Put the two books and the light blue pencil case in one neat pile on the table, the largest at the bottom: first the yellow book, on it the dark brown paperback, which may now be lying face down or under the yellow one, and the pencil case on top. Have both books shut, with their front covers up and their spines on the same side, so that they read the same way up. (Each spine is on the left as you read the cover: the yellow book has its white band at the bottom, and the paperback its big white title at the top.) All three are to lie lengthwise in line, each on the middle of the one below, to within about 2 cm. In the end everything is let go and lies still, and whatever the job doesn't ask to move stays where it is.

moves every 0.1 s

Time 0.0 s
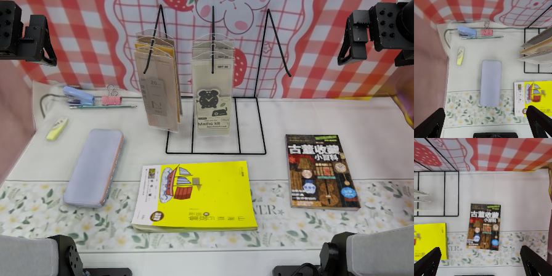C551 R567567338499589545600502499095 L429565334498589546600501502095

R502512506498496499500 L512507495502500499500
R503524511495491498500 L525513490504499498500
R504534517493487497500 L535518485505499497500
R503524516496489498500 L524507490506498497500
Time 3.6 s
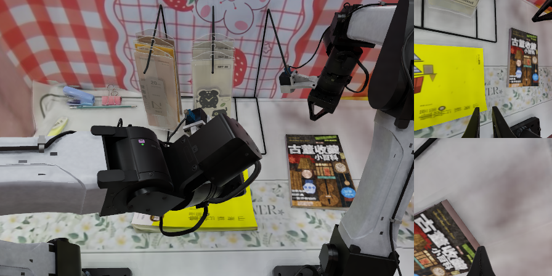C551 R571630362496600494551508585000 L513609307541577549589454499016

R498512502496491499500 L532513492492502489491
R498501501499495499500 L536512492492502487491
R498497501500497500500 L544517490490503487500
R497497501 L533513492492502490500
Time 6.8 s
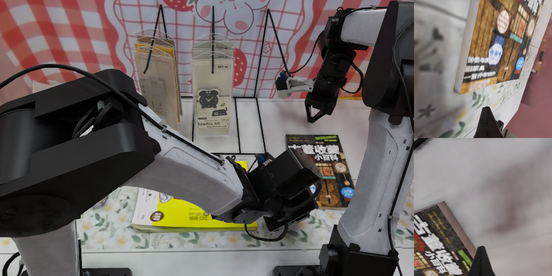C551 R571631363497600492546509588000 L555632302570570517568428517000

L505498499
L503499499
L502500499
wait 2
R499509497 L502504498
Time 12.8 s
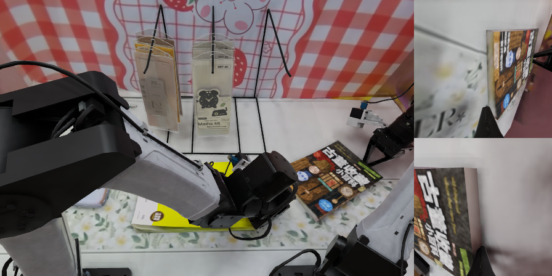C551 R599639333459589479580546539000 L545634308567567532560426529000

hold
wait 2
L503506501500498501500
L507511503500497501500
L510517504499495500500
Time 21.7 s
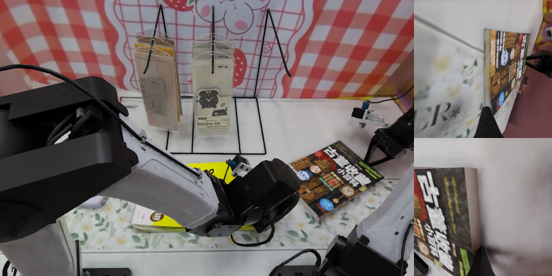C551 R600639333460589480581545538000 L546632307567563538555423531000

L505514503
L505513503
L504510503
L504506503
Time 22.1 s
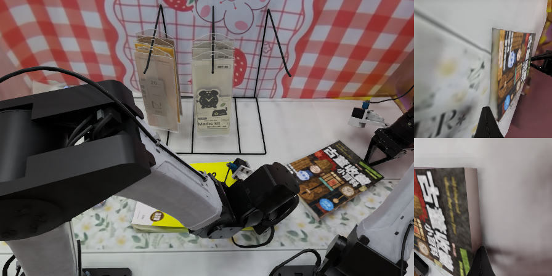C551 R600639333460589480581545538000 L546635308567564538556423531000

L504504502
L503504502
L503505502
L502505502
L502505502
L502505502
L502505502
L502505502
L502505502
L502505502
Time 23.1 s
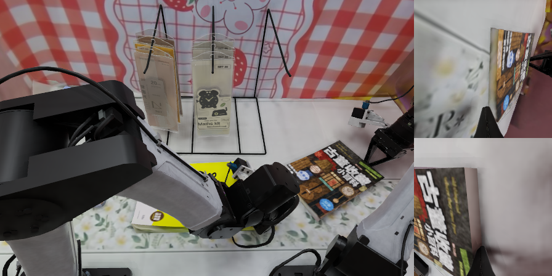C551 R600639333460589480581545538000 L546635308567564538555423531000

L502504502
L503502502
L503499501
L502498501
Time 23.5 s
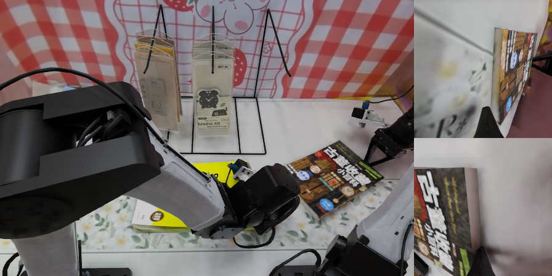C551 R599639333460589480581545538000 L547636308567564538556423531000

hold
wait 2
L505505503
L508510505
L512511508
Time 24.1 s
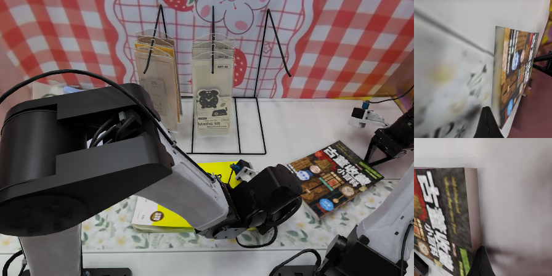C551 R599639333460589480581545538000 L549638308567564538556423531000

L513508509
L514503510
L513503510
L511503509
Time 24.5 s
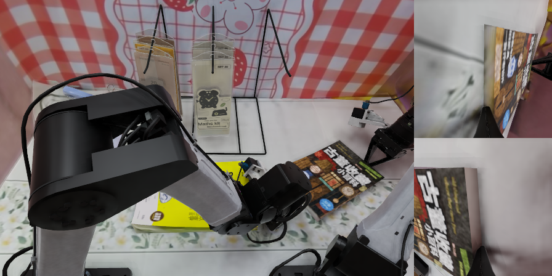C551 R599639333460589480581545538000 L554639311568563539554422531000

L510504509
L510503508500501501514
L510502508500501500506
R496501498 L507498506503501495518
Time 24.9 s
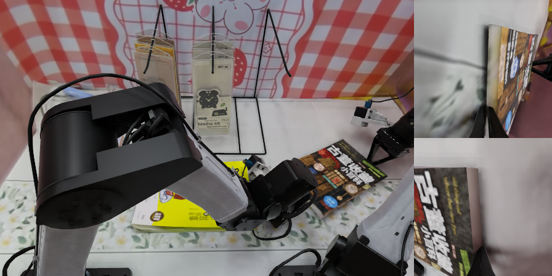C551 R602639334463591482582541539000 L556638312567563539555422531007

R491501496497499504500 L503497504505501492514
R489501495497499505500 L501492503506501489529
R485501492496500507500 L499492502507501488520
R484501492495500507500 L500489502507501489523
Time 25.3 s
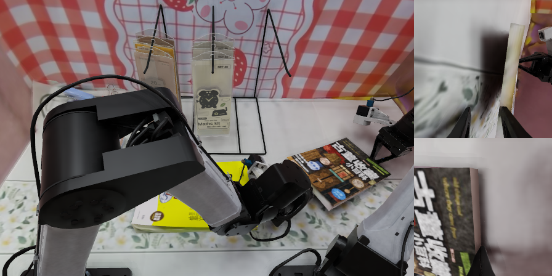C551 R604639335466593483584538540000 L557635313574552542545415527039

R482501491495500508500 L501487502507502489513
R482501491495500508500 L506479504507501490507
R482501491495499508500 L510471506508501489500
R482501491495499508500 L515461510509501487500
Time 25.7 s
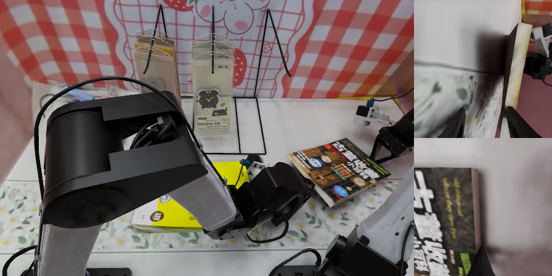C551 R604639335466593483583538540000 L557633313576547544541412523048

R482501491495500508500 L521452513510501484500
R482501491495500508500 L527444515511501481500
R482501491495500508500 L533435518513502477500
R482501491495500508500 L533436517512502477500
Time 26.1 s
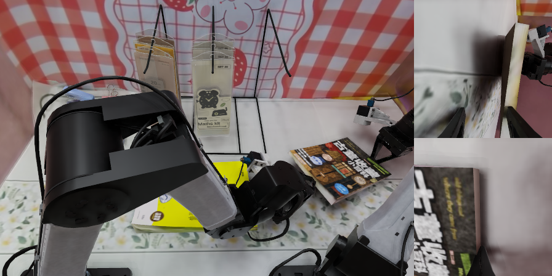C551 R604639335466593484584537540000 L557632314577546545540411521048

R481501490495499508500 L539431519513502475500
R478500489494499510500 L534438516511502478500
R476500488493499510500 L534440516511502479500
R474500487492499512500 L532452515510503483500
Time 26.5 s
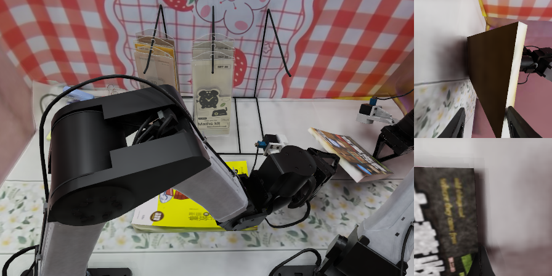C551 R606639336469594486585534540000 L567614320584523550519403512049

R473500486492499512500 L528468514508503488500
R474501487492499511500 L525478514505502494500
R476501488493499511500 L524484514503502499500
R477500489494499510500 L520487512502502502513
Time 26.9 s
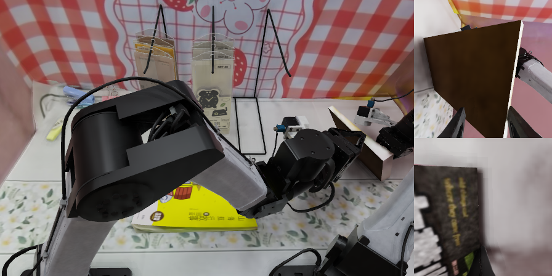C551 R604639334465592483584539539000 L577603324586509551507400506052

R481501492495499509500 L516491510501502504513
R487501497497499506500 L512495508500502506526
R488501499498498505500 L512491507500502505519
R489501499498499505500 L511491506499503506522
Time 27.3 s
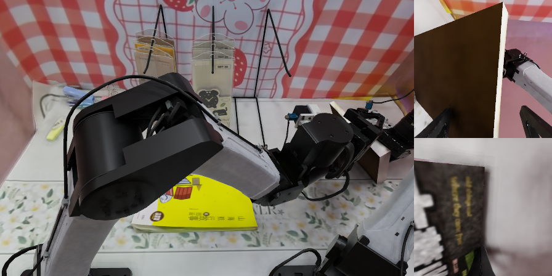C551 R602639333463591481583541538000 L581599327586511551509401507083

R489500500498499505500 L509492505498503507513
R490501500499499505500 L504500503494503513500
R491501500499499504500 L499506500490502519500
R492501501499499504500 L495509498488502523491
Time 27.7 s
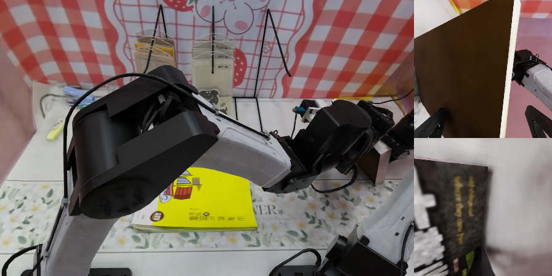C551 R601639332462590480582543538000 L584601328583525549522403512091

R492501501499499504500 L492506496486502524491
R493501502500499503500 L489509494485502523477
R493501502500499503500 L486514493485502523482
R494501503500499503500 L484518492485501523472
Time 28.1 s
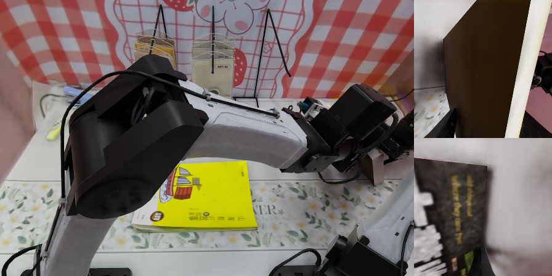C551 R601639331461590479582544537000 L582605327575550544544414524062

R495501504 L484521492485501522480
R496501505 L486520493489501516464
R496501505 L485523493492501511473
R497501506 L485521492495501507465
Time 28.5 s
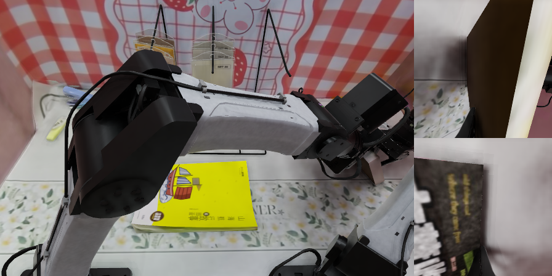C551 R601639332462590479582543537000 L577610325564567538560426530019

R495501504 L489512494497500501475
R492501501500499503500 L493486493499499495488
R492501501499499504500 L491469489499499494488
R492501501499499504500 L487457484499499495488
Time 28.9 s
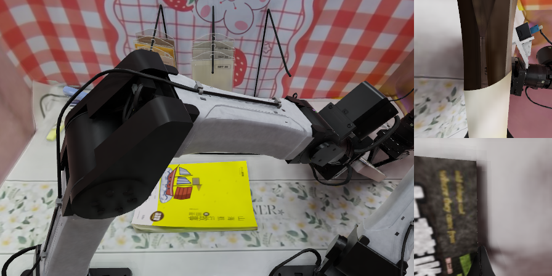C551 R600639332461589479582545537000 L574612323562569537561428532012

R494501502 L483446481499499496490
R497501505 L490449485501500495490
R499501507503499500500 L495457490502500494490
R500501507503499500500 L499468497503500494490
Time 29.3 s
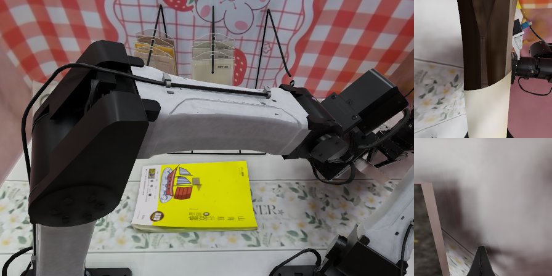C551 R599639330459588477581547536000 L571606319562570535562429534012

R500501508503499500500 L500474500503499495490
R501501508503499499500 L500473501503499494490
R501501509504499499500 L501472501503499494490
R501501508503499499500 L502472501503499493490
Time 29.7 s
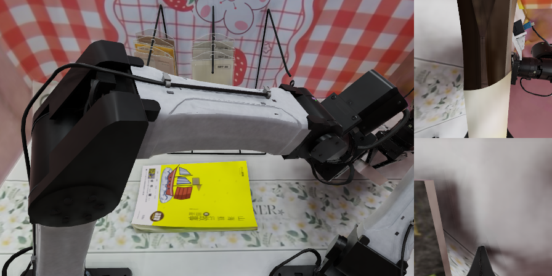C551 R599639330459588477581547536000 L570606319561571535562430534012

R501501508503499499500 L502471501503499493490
R501501509504499499500 L502471501503500493490
R501501508504499499500 L502471501504500493490
R501501509504499499500 L502471501504500493490
R502501509504499499500 L502471501504500493490
R503501510504499499500 L502471501504500493490
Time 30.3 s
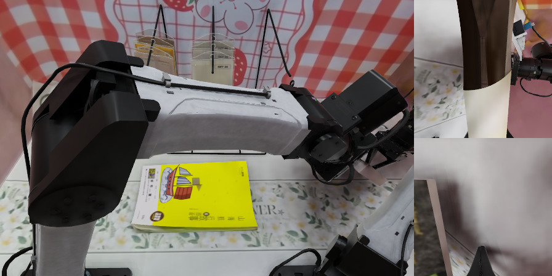C551 R599639330458588477580548536000 L570606319561571535562430535012

R503501510504498499500 L500500500500500500490
R503501510504499499500 L500500500
R503501510504499498500 L500502500
R503501510504498499500 L500502500
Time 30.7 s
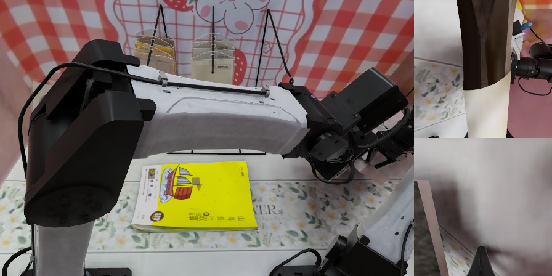C551 R599639330458588477580548536000 L570605318561571535562430534012

R503501510504499499500
R503501510504499499500
R503501510504499498500
R503496510504499498500 L487497498500503497490
R504491510504499499500 L473491496499507493490
R504486510504499499500 L462484493499510490490
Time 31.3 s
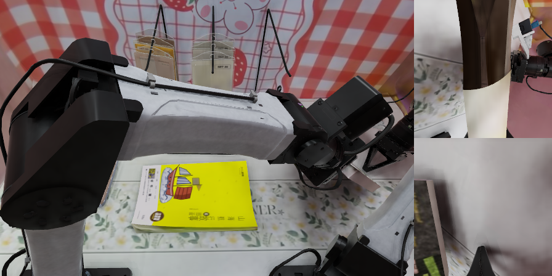C551 R598639330458588476580548536000 L563608316561573531564431534012

R504486511504499498500 L474475498500509488490
R505479511506498495514 L480469499502510485490
R505472511508498491507 L480473495502512484490
R505464511510499488500 L469482491500514486490
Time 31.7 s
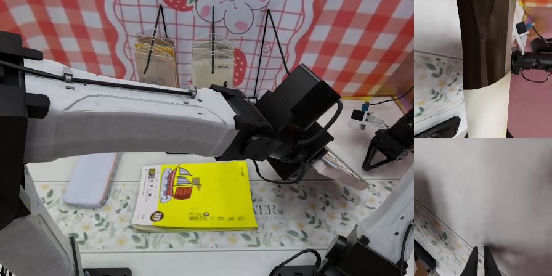C551 R598636330459588476580547536007 L552604316569567526560426531012

R506466511510499488500 L477486494500512489490
R508465511510499488540 L479484494501512489490
R508466510508499488540 L477484492502513489490
R507464508508499488525 L468486488501514489490
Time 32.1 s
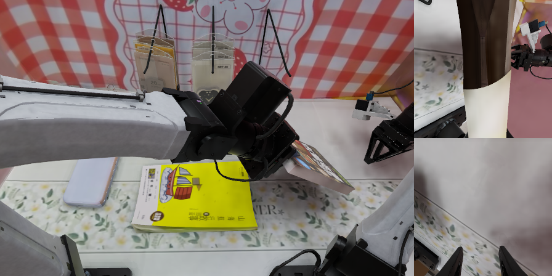C551 R598629331466592480583539539045 L541603315575563520557423529012

R506467508507499489505 L476487491502512491490
R507465507508500489540 L477487491502512491490
R507464507508500489540 L475489489502513492490
R507460508508500488528 L465492487502513493490
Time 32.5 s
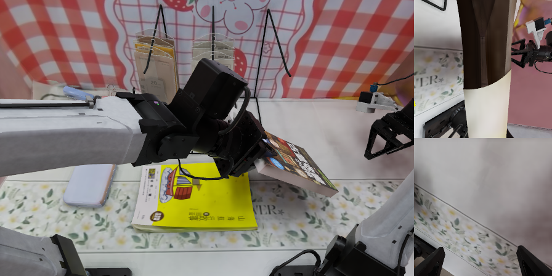C551 R598623331472594483586533540088 L530601314579559516555420525012

R507464508508499490508 L473492489502511494490
R507471510508499491500 L473494487502512496490
R508478510507499493500 L470497485501513497490
R508482510507499493500 L461500484501513498490
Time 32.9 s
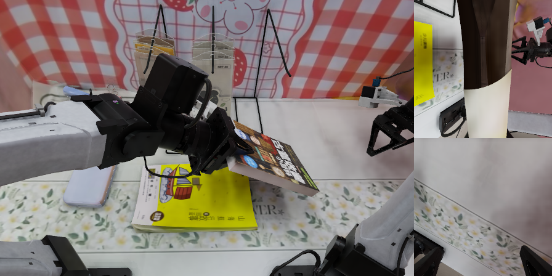C551 R598619330475595483586530540094 L519599314581557514554418520012

R508482511507499494500 L470500485501512498490
R508483511507499494500 L471500483501513499490
R508482511507499494500 L469501482501514499490
R508483512507499494500 L460501483501514499490
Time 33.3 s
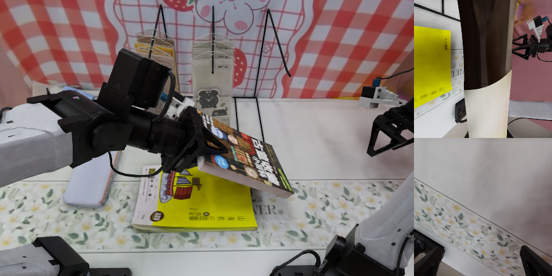C551 R598619330474595483586530540094 L507598314581557513555418514012

R508483512508499493500 L470501483500513498490
R508483512508499493500 L475500482500514497490
R508483512508499493500 L479499484500515496490
R508483512508500494500 L479495487501514495490
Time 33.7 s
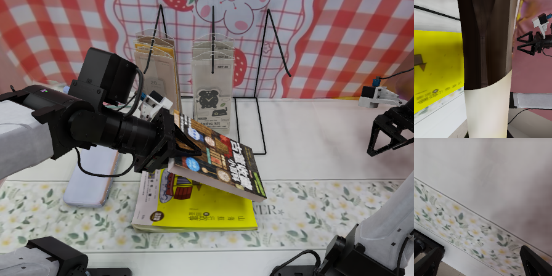C551 R598619330475595483586530540094 L496600314580559510558419509012

R508483512508499494500 L483492490502513494490
R508483512508499494500 L490488489501513493490
R508483512508499494500 L494488489500512492490
R508483512508500494500 L496489489499511492490
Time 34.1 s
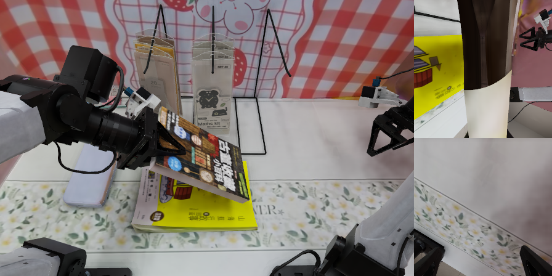C551 R598619330475595483586530540094 L490600314580560509559420503012

R508483512508500494500 L500489489498509492490
R508485511507500494500 L503490489497508492490
R507487509506499495500 L505490490497506492490
R506488509506499495500 L504492491495504494490
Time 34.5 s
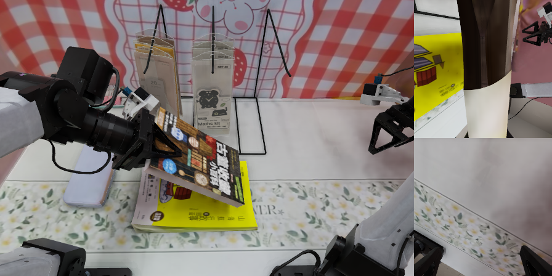C551 R598617331476596484587529540094 L489600313580560506560420500012

R506488509506499495500 L503494491494503495490
R506488509506500495500 L502495491493502496490
R506488509506500495500 L501497491493502497490
R506488509506499495500 L501496493494502497490
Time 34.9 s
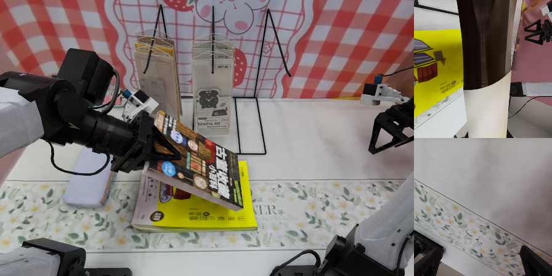C551 R598617331476596484587529540094 L488601312579561504561421502012

R506488509506499495500 L502495494495502496490
R506489509506499495500 L503494496496502496490
R506488509506499495500 L503494496496502495490
R506488509506499495500 L503494496496502495490
R506489509506499495500 L503493496496502495490
R506489509506499495500 L504493496496502495490
R506488509506499495500 L504493496496502495490
R506488509506500495500 L504493496496502495490
R506488509506500495500 L504493496496502495490
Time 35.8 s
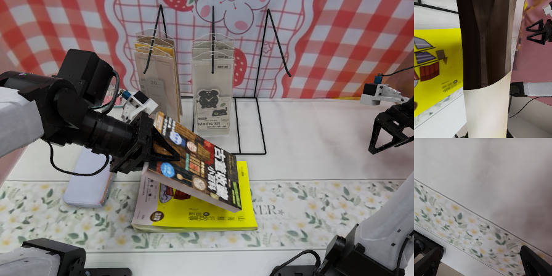C551 R598617331476596484587529540094 L488601312578562504562421502012

R506489509506499495500 L504493496496502495490
R506489509506499495500 L504493495496502495490
R506489509506499495500 L504494495497502495490
R506489509506499495500 L503495496498502495490
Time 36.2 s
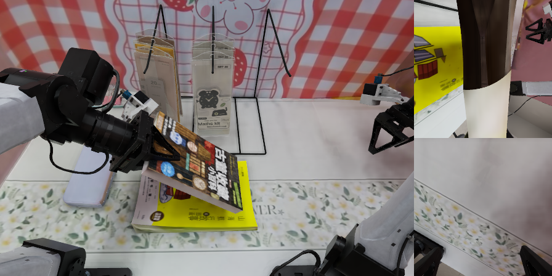C551 R598617331476596484587529540094 L488600312579561503561421503012

R506489509506499495500 L503495497498501496490
R506489509506499495500 L503496497498501496490
R506490508505500496500 L503496497498501497490
R505493507504500497500 L503496497498501497490
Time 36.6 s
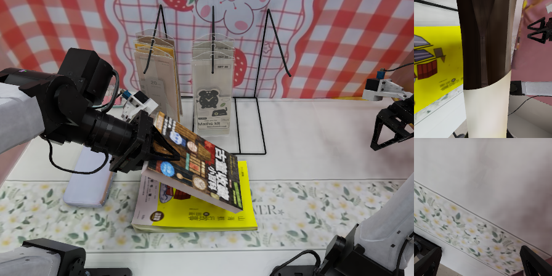C551 R599615332479597488588524542094 L488600312579561503561421503012

R503498504 L503496497498501497490
R502500502 L503496497498501497490
R502500502 L503496497498501497490
R502500502 L503497497499501497490
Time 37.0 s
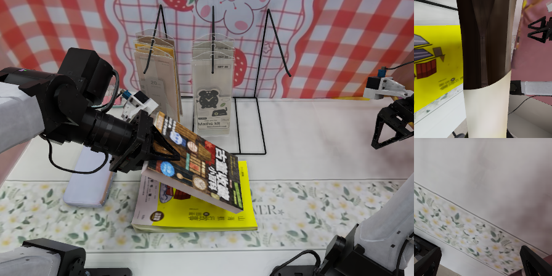C551 R600614333479597489588523542094 L488600312579561502561420504012

R502500502 L503497498499501497490
R502500501 L503497498499501497490
R502500501 L503497498499501497490
L502498498
L502498498
L502498498
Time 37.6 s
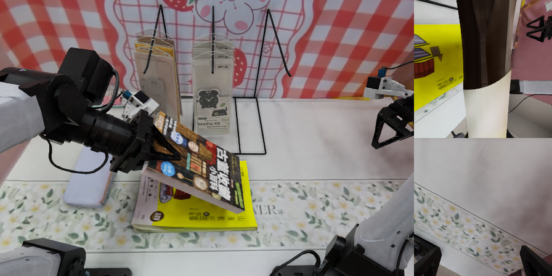C551 R600614333480597489588523542094 L488600311580560502560420504012

L501499499
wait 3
L501499499
hold
hold
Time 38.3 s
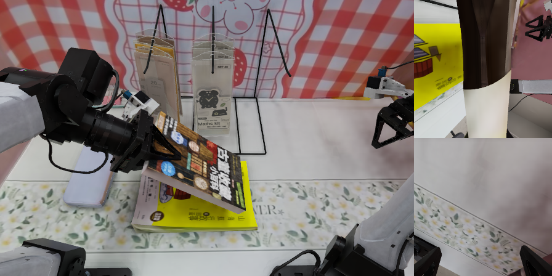C551 R600614333480597489588523542094 L489599311581559501559419504012

hold
hold
L503510496502498500490
L505520493503495500490
L507528490505492500490
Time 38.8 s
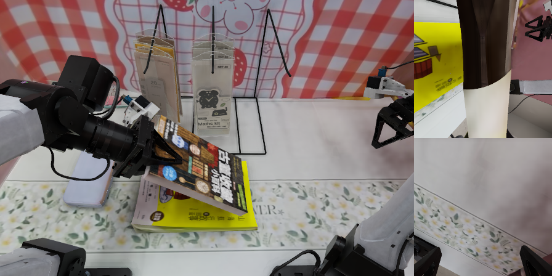C551 R600614333480597489588523542094 L489603309582557503557418504012

L508531491505491501490
L506528500506490502490
L504525508507490502490
L502521512507491502490
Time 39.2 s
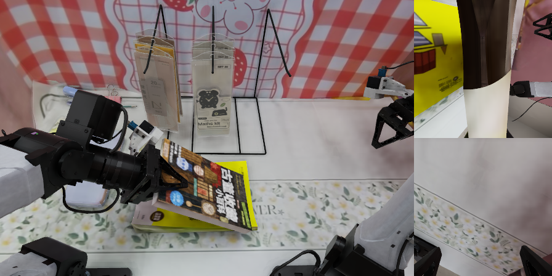C551 R600614333480597489588523542094 L491612304582557507557418505012

L500518513506493502490
L497515513506494502490
L493517511505495503490
L488527508503496503524
